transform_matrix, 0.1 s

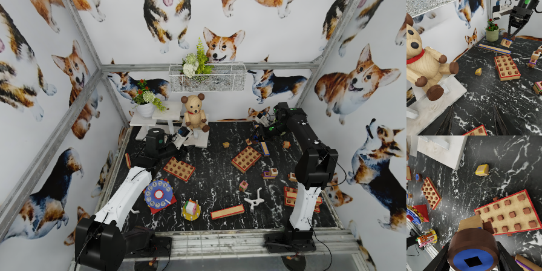R 435 -211 191, 16 59 -79, 26 -80 -55, 51. L 351 120 283, 62 -69 -37, -78 -60 -18, 47. Camera -130 71 884, 65 -2 -76, -3 -100 0
right matrix: 0.954 0.256 0.160 0.435 0.115 -0.798 0.592 -0.211 0.279 -0.546 -0.790 0.191; gripper: 0.051
left matrix: 0.098 -0.778 0.621 0.351 -0.397 -0.602 -0.693 0.120 0.913 -0.179 -0.368 0.283; gripper: 0.047

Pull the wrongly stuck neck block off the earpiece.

right matrix: 0.944 0.285 0.165 0.421 0.083 -0.692 0.717 -0.169 0.318 -0.663 -0.677 0.244; gripper: 0.009
left matrix: -0.083 -0.813 0.577 0.352 -0.370 -0.512 -0.775 0.096 0.925 -0.278 -0.258 0.299; gripper: 0.046
